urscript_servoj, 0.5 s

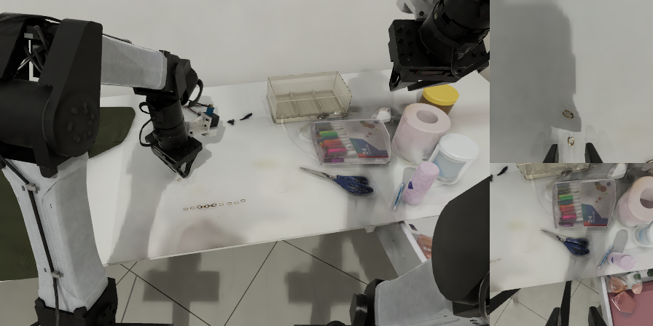R joints -12 77 97 -85 -7 -12, 273 -239 294, 43 2 -90, 2 -100 -2, 23. L joints -12 110 75 -53 0 29, 345 125 27, 2 0 -100, -66 -75 -1, 23. Camera -130 -22 560, 68 1 -73, 1 -100 -1
servoj([-0.2147, 1.3468, 1.6870, -1.4787, -0.1149, -0.2043]) # right
rq_move(192) # right
servoj([-0.2082, 1.9254, 1.3054, -0.9258, 0.0023, 0.5005]) # left
rq_move(192) # left

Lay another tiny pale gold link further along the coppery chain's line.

rq_move(190) # right
servoj([-0.1991, 1.9563, 1.2790, -0.9121, -0.0033, 0.4873]) # left
rq_move(190) # left
